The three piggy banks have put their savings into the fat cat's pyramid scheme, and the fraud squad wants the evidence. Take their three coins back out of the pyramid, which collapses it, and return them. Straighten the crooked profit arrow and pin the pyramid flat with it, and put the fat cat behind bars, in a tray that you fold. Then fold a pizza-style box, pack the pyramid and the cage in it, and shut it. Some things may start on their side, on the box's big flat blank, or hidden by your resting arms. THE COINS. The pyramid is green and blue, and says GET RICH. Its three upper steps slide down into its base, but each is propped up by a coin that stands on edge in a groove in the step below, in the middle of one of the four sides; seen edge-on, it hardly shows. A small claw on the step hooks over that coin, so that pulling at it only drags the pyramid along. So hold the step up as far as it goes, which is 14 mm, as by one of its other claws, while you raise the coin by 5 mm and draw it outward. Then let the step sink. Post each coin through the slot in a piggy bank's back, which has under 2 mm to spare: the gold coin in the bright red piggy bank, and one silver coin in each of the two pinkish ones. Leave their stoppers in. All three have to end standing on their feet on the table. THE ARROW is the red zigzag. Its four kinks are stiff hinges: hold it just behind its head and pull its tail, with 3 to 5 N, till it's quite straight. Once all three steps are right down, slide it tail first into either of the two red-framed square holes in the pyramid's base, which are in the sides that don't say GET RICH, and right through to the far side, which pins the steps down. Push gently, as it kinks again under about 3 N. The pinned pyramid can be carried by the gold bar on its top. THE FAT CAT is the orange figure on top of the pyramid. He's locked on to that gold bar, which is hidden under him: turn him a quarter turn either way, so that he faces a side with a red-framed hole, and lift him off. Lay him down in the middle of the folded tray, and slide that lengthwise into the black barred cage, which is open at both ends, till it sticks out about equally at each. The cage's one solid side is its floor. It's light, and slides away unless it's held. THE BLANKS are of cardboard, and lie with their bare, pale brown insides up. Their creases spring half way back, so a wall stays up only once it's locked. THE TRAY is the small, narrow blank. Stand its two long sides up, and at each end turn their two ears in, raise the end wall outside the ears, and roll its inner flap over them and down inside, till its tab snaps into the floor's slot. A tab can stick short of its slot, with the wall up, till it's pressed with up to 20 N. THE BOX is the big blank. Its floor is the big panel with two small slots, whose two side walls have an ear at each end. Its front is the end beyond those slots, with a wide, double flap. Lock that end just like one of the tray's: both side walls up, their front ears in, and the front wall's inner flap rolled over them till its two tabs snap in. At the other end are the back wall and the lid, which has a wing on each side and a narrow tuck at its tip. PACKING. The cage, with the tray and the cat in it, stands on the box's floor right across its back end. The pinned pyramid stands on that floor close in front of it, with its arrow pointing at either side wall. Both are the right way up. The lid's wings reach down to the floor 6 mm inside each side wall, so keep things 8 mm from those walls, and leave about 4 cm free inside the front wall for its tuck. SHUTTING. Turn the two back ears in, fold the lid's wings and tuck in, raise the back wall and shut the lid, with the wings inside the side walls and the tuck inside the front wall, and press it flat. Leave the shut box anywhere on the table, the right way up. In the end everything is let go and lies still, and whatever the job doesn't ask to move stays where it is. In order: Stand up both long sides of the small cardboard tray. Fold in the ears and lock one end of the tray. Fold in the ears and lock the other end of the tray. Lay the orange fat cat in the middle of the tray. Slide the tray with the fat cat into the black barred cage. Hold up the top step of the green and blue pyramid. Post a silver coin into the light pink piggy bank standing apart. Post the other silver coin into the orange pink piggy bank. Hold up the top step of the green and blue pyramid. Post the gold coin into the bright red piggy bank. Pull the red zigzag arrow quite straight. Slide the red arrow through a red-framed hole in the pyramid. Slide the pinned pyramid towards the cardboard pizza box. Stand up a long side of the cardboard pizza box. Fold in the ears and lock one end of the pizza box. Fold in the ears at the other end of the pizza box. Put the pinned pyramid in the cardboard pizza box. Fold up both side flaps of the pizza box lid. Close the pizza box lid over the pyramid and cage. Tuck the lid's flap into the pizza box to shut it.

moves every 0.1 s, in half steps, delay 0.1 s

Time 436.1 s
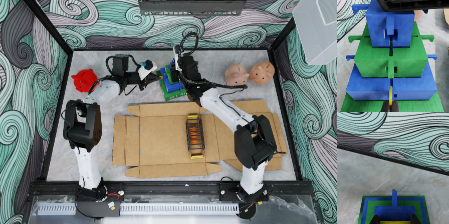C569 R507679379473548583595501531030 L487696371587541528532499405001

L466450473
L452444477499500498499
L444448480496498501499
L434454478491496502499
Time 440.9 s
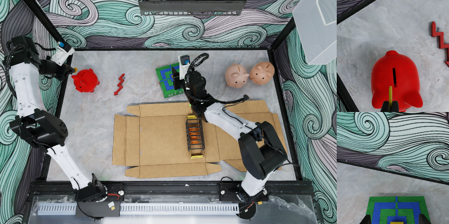C569 R510673369468528591595505532047 L391682373527584546584503446001

R526616436456502476500 L502520496492498496499
R526634449456502476500 L502518496492498496499
R524646456456502476500 L503516498493498498499
R520648461456502476500 L503516498493498498499
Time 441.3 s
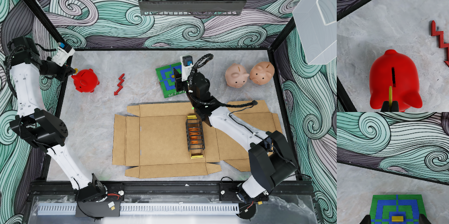C569 R511669366468529590595505532047 L391683373527584546584502446001

R519646465459502476500 L503516498493498498499
R519644465459502476500 L502516496493498498499
R517642466459502476500 L503516498493498498499
R517642466459502476500 L503514498493498498499
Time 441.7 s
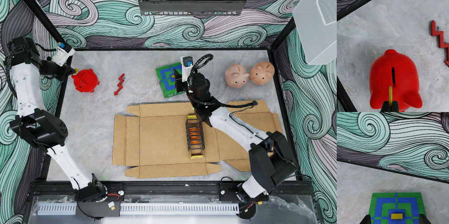C569 R511670366469530590595505531047 L391683373527584546584502446001

R517640466460502478500 L503514498493498498499
R518630458460502478500 L503514498493498498499
R520622451460500478500 L502514499493498498499
R522618447460500478500 L502514499493498498499
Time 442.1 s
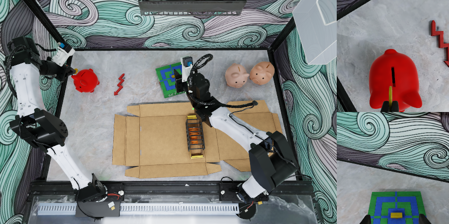C569 R511670365469531590595504531047 L391683372527585546585501447001

R523616449461502480500 L502514499
R520622454460502478500 L503514498
R520630457459502476500 L502512499
R519638460459502476500 L502512499
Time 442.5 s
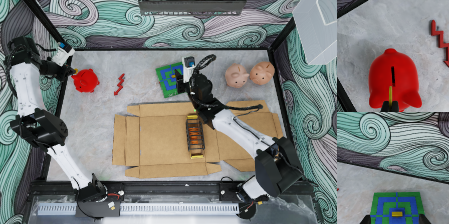C569 R512666362469529590595505531047 L391683372527585545585501447001

R519638462459502476500 L502512499
R519638465459502476500 L502512499
R519634462460500478500 L503512500
R519628460460500478500 L503512500
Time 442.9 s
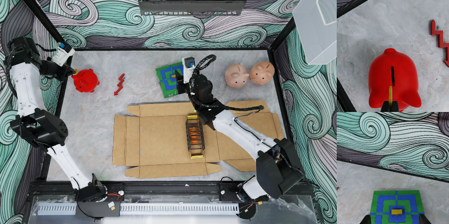C569 R512666362469531590595505531047 L391683372527585545585501447001

R519624460460500478500 L502512499
R516626462462500477500 L502512499
R516634465460500478500 L502512499
R514640466460500478500 L502512499
